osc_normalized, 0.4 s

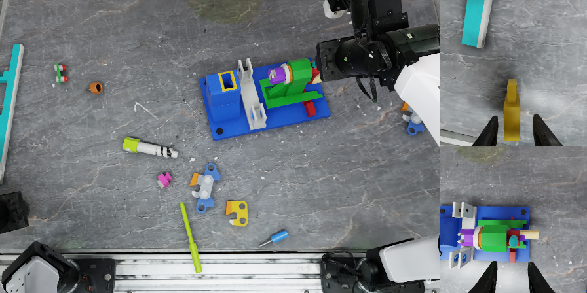R 391 -208 183, 48 14 -87, 23 -97 -3, 34. L 125 408 45, 24 7 -97, 27 -96 0, 39. Camera 3 6 815, 32 -1 -95, -1 -100 1

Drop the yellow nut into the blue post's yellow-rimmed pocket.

[0.000, 0.000, 0.000, 0.000, 0.000, 0.000, 0.27, 0.013, 0.005, -0.081, -0.005, 0.006, 0.018, 0.16]
